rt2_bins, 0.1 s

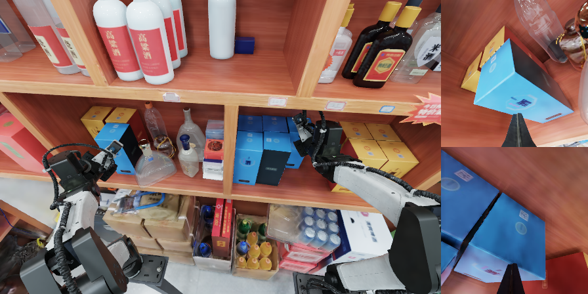R 455 -247 231, 92 1 -39, 23 -81 53, 0. L 299 463 213, 94 15 -31, -12 -70 -70, 0. Camera -107 12 734, 68 7 -73, 11 -99 0

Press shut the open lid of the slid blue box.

0 123 127 128 128 128 127 255 128 128 128 128 128 128 255
